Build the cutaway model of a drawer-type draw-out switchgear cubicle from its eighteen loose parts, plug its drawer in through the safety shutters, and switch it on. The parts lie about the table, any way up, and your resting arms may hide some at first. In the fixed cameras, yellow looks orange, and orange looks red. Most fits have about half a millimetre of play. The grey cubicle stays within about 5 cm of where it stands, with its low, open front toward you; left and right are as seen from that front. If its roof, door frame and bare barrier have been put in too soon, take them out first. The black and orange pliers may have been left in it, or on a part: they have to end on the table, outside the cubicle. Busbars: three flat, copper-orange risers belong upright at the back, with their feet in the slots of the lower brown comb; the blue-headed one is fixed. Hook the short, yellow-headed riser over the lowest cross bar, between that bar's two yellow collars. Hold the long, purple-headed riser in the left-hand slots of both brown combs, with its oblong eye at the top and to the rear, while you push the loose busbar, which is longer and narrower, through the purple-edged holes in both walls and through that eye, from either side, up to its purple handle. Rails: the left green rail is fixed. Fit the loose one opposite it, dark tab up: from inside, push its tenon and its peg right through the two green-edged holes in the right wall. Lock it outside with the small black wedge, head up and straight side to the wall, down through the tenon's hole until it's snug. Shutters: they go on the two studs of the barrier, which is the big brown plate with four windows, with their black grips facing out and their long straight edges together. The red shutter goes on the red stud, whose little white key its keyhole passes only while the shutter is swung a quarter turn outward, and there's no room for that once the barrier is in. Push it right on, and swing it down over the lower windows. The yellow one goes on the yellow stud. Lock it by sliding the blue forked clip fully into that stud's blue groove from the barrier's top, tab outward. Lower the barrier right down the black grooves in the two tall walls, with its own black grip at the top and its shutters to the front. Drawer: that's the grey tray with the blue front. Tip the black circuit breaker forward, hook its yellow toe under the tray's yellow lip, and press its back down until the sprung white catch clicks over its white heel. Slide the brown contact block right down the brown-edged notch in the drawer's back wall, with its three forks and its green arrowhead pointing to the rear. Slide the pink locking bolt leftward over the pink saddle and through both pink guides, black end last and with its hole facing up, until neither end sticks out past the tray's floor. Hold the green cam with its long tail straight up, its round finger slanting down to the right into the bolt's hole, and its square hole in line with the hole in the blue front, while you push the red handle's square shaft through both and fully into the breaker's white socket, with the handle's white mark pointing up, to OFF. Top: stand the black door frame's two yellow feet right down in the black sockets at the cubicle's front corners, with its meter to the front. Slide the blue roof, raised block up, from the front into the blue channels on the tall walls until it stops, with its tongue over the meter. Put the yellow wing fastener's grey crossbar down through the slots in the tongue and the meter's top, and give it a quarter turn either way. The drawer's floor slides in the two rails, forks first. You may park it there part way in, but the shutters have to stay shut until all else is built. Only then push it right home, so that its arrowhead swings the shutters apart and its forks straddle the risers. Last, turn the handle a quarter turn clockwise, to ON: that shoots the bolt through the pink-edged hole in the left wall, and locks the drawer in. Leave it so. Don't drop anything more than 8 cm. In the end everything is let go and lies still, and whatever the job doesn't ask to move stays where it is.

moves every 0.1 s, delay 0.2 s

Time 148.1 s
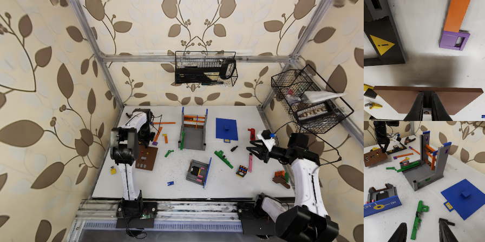C552 R581664341433545559565499576037 L440709366489597479599508485012

L500509469485499497490
L501506470486500498490
L501504472487500498490
L501503472488500498490
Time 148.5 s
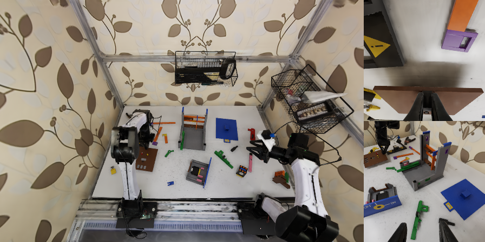C552 R581664341433545559565499576037 L440712365490597476599506486012

L501503472488500498490
L501503472488500498490
L501501476489500498490
L500499483492500499490
L500499489494500500490
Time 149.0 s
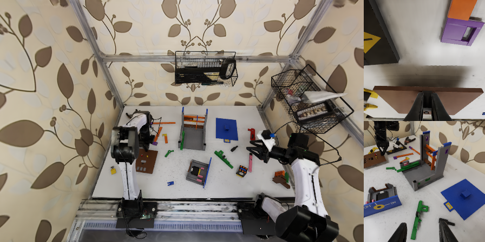C552 R581664341433545559565499576037 L440713361491595471599504485012

L500499493497500500490
L500500496
hold
hold
